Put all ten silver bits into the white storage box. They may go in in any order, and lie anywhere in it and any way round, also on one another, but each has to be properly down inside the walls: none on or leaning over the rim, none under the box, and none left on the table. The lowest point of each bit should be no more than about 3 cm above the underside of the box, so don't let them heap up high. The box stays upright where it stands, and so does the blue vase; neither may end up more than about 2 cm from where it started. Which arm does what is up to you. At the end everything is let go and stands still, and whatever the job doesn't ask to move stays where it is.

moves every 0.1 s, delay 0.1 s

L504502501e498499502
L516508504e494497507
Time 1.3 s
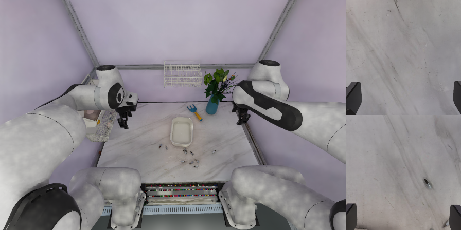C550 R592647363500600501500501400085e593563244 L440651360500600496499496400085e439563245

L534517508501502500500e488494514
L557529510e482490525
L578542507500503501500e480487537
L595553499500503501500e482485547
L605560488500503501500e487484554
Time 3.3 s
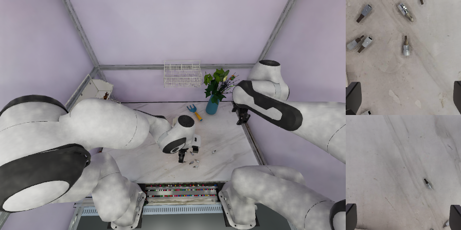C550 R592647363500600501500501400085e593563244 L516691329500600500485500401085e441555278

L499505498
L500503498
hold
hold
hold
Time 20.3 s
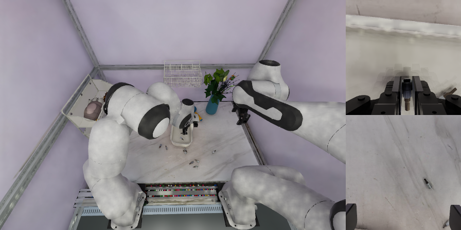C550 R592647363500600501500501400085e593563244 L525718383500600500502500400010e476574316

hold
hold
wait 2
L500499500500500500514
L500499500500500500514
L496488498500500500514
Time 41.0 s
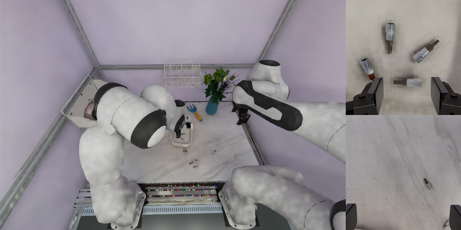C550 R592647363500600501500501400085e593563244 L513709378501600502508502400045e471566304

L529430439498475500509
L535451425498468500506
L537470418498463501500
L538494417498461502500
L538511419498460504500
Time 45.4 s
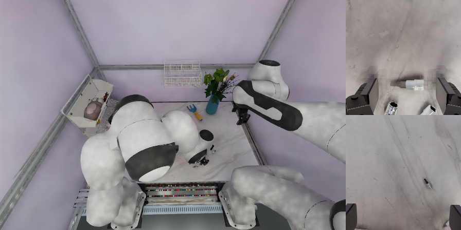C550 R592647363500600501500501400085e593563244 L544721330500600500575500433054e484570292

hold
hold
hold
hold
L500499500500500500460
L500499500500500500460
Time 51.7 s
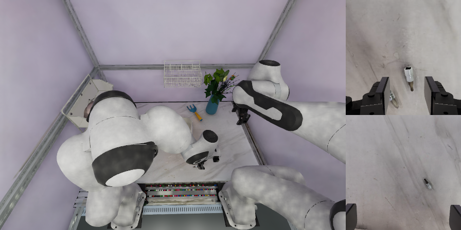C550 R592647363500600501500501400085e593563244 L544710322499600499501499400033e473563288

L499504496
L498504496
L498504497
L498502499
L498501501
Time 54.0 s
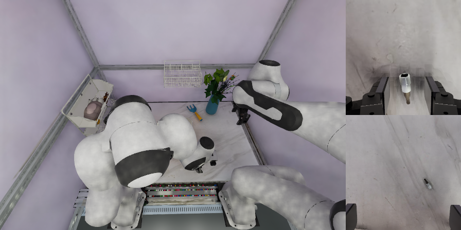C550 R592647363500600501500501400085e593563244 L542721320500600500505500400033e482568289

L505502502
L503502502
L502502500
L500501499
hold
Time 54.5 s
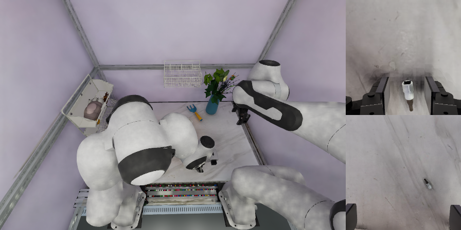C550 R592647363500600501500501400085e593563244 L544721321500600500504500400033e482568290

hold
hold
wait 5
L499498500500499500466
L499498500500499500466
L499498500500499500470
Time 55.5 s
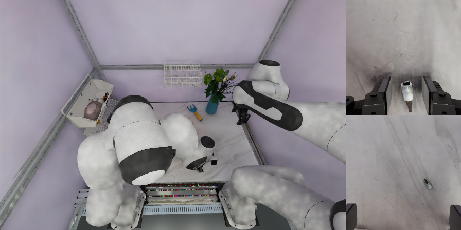C550 R592647363500600501500501400085e593563244 L544721321500600500504500400020e482568290

L499498500500499500480
L498485502500499500490
L497473505500499500490
L494451519500500500490
L490434532
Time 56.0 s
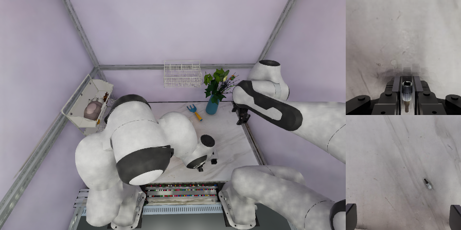C550 R592647363500600501500501400085e593563244 L543717323500600499505499400010e478566290

L484428549501502500490
L479428559502503499490
L475438570502504500490
L472449575501504500490
L471469581501504501490
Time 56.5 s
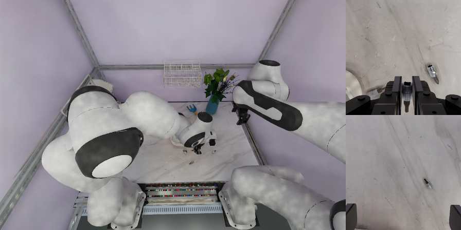C550 R592647363500600501500501400085e593563244 L536692347502600498504498400010e462560292

L472485584502505501490
L475514579502505502490
L480539573501504503490
L488560555500503503490
L496573543501503503490
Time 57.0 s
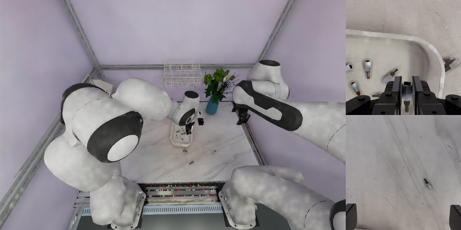C550 R592647363500600501500501400085e593563244 L526693370502600498502498400010e464562298

L502572530503503502490
L506566521503503502490
L507551515503502501490
L507538512
L506523512
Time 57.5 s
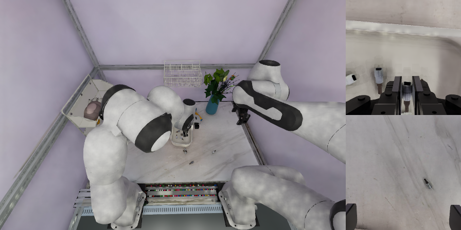C550 R592647363500600501500501400085e593563244 L525715375499600498500498400010e479571306

L505513511503501499490
L505507510502501499490
L505505509502501499490
L504505508
L503506507
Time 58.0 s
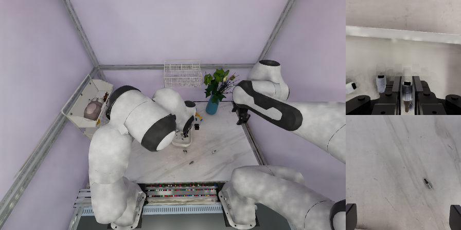C550 R592647363500600501500501400085e593563244 L526716377499600498500498400010e481573308

L502506506
L502505505
L501503503
L501501501
hold
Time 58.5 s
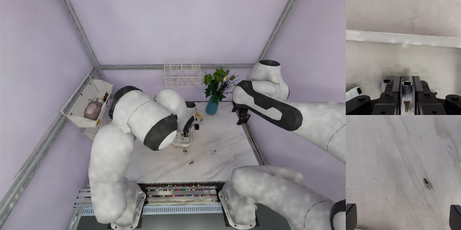C550 R592647363500600501500501400085e593563244 L526718378499600499499499400010e482574309

hold
hold
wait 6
L500498499500500499514
L500498499500500499514
L500486498500500500514
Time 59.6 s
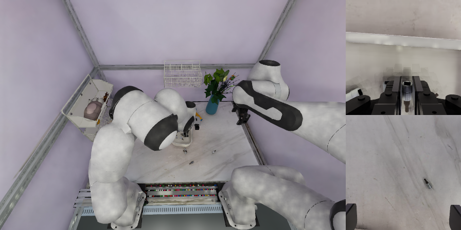C550 R592647363500600501500501400085e593563244 L527718378500600500499500400019e481573308

L499474497500500500505
L500451488500498500500
L499433477499496501500
L500428455499490502510
L501430437499485502510
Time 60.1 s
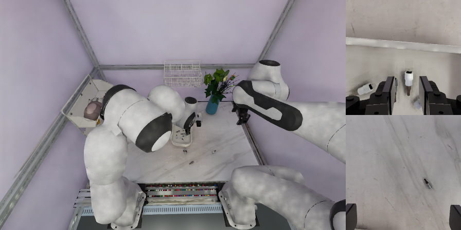C550 R592647363500600501500501400085e593563244 L530703377502600501502501400027e474568303

L502449419498481502507
L502467408498478502500
L500492405498477502500
L499510406499476503500
L498529418500478503500
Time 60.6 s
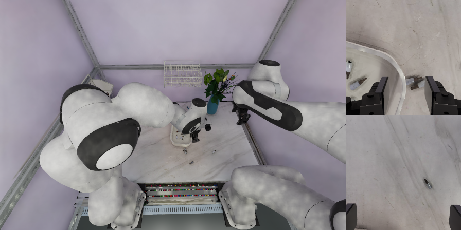C550 R592647363500600501500501400085e593563244 L535691348502600499527498404034e461559292

L499541431501481502500
L498546452501486501500
L497549468501490501500
L497542484501493501500
L498536493501495502500
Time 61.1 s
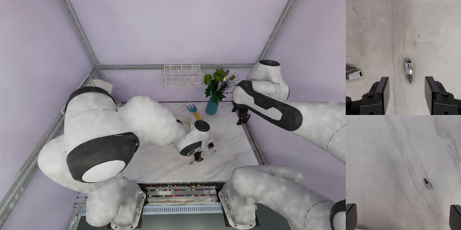C550 R592647363500600501500501400085e593563244 L536704328502600499541498409034e463560289

L499524497501497502500
L500515498
L502508498
L502505499
L502504499
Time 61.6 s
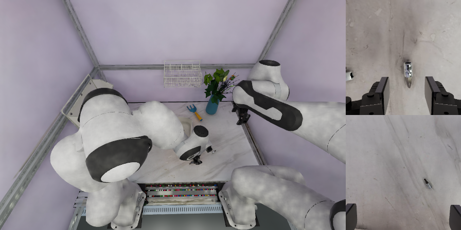C550 R592647363500600501500501400085e593563244 L535709328501600499543499410034e469562290

L502505498
L502505498
L502504499
L502503500
L501501501
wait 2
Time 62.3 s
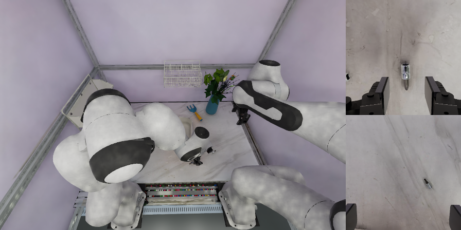C550 R592647363500600501500501400085e593563244 L536711327500600500544500410034e471562290

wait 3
L499509501500499500500
L500518500500498500500
L500526500
L500531499
L500528499
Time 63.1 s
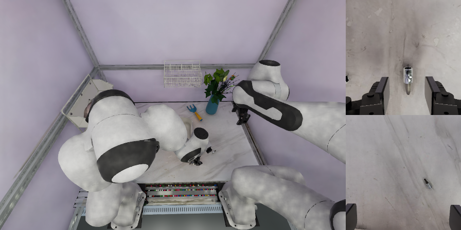C550 R592647363500600501500501400085e593563244 L535715328500600500547500412034e474564290

L501523500
L502514502
L502507502
L502502502
L502500501
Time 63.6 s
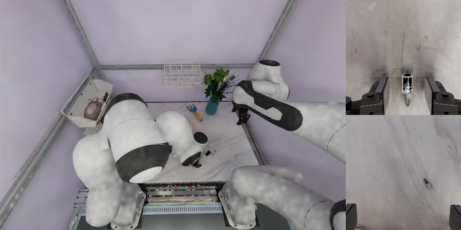C550 R592647363500600501500501400085e593563244 L535721327499600501547501412034e480567291

hold
hold
hold
hold
hold
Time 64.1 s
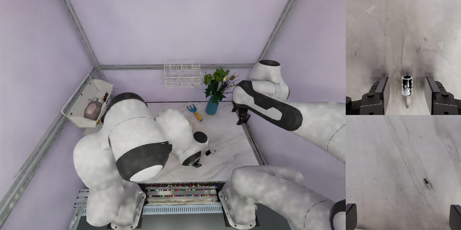C550 R592647363500600501500501400085e593563244 L536721328500600500546500411034e480567291

hold
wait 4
L500501500
hold
L500501500500499500466
L500501500500500500466
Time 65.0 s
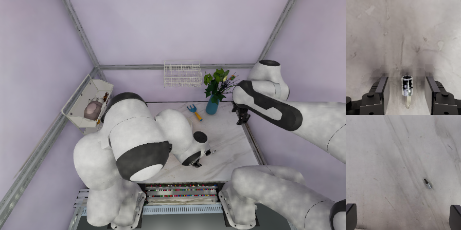C550 R592647363500600501500501400085e593563244 L536721328500600500546500411030e480567292

L500501500500500500469
L500501500500500500479
L499487501500500500489
L499474501500500500489
L496449506500497500489
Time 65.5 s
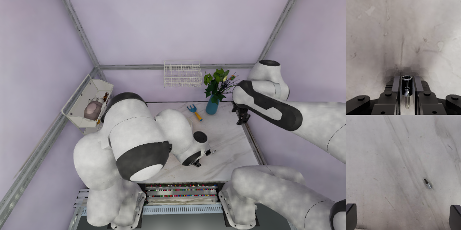C550 R592647363500600501500501400085e593563244 L536720328501600500546500411011e477566291

L492426510500495501490
L485411517499491501490
L479405523499489500490
L470411533499487500490
L464421542499486501490
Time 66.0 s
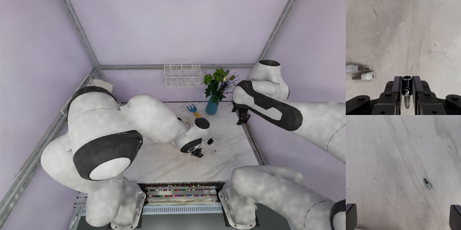C550 R592647363500600501500501400085e593563244 L534692339502600500554499416011e458559290

L457442554499485502490
L453461563499485503490
L454496563500485503490
L457524560500487504490
L467552545499489504490
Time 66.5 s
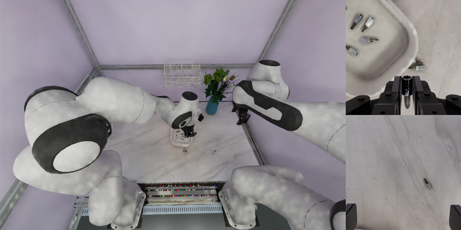C550 R592647363500600501500501400085e593563244 L521681360503600500568498427011e449557291

L479572534499491504490
L489578521500494504490
L494577514501497504490
L498565509501499504490
L500553507
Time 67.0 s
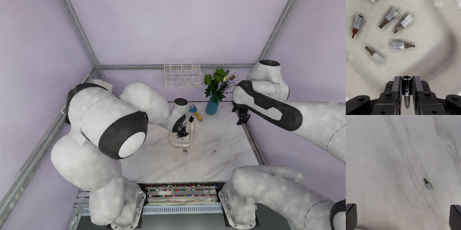C550 R592647363500600501500501400085e593563244 L515707367502600500574499433011e466563299

L501538507
L502527507
L501514506
L501505505
L501500503
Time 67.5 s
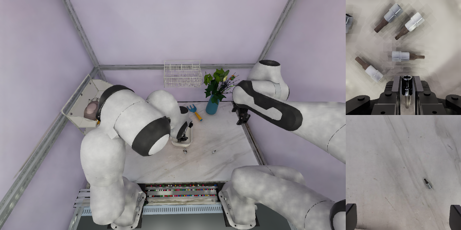C550 R592647363500600501500501400085e593563244 L515718368499600500574501433011e477569303

L502498502
L501498501
hold
hold
hold
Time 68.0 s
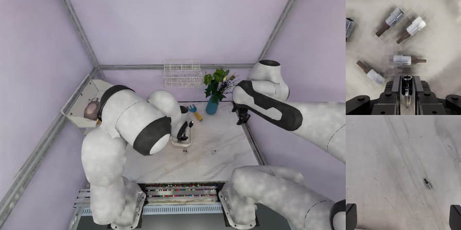C550 R592647363500600501500501400085e593563244 L515718369500600501574501433011e477569304

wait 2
L500499499499500500514
L500499499499500500509
L500485499499500500509
L501472498
L502449494499509501500
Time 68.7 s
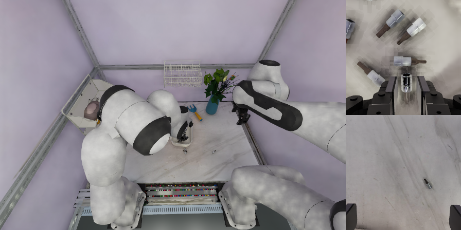C550 R592647363500600501500501400085e593563244 L516715370500600501573500431020e473567302

L502430489499518503500
L504426481500529504500
L504429475500536505500
L505443468500542506500
L504457464499545507500
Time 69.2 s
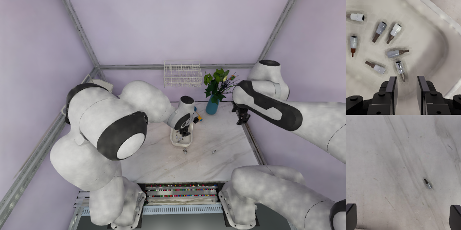C550 R592647363500600501500501400085e593563244 L520693367497600502545503411020e461560296

L505473460500547508500
L507484457500547508500
L507498455500548509500
L507507455501548509500
L506517458501548509500
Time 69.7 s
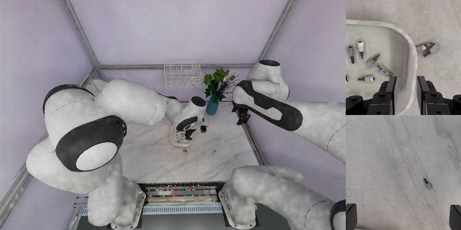C550 R592647363500600501500501400085e593563244 L526686353491599506486504401020e454558291

L505524461501548508500
L506535465501548507500
L507545470502548506500
L505553477502540506500
L504557482502532505500
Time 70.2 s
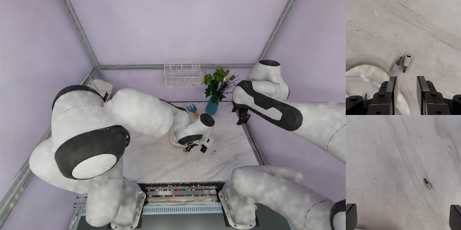C550 R592647363500600501500501400085e593563244 L530696339489599512434501425020e459559290

L502549490502520504500
L500540496502511502500
L499525500502506501500
L499514502502504501500
L500506502502503500500
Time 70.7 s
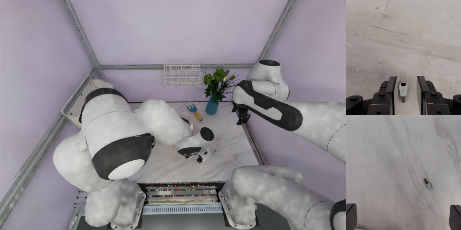C550 R592647363500600501500501400085e593563244 L531710336487598513423499436020e470562290

L500503502
L501502502
L500502501
L499503501
L498503501
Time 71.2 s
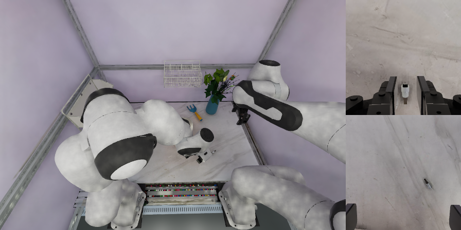C550 R592647363500600501500501400085e593563244 L531710337488598515421500439020e471563291

L498503500
L498502499
L499501498
L499500498
hold
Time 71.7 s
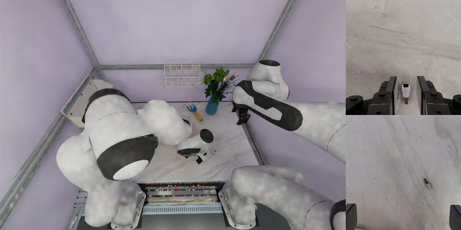C550 R592647363500600501500501400085e593563244 L531711337488598516421500438020e471563291

hold
hold
hold
L500504500497500498500
L499509500494501496500
L498514501493501496500
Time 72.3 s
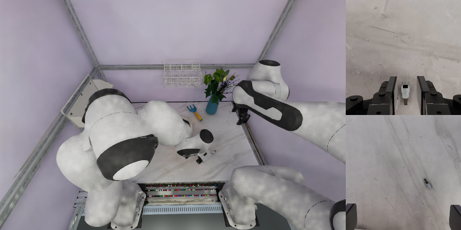C550 R592647363500600501500501400085e593563244 L531711337490599514422501438020e472563291

L497517502494501496500
L498518502495501498500
L500517500497501499500
L502516500497501499500
L503515500
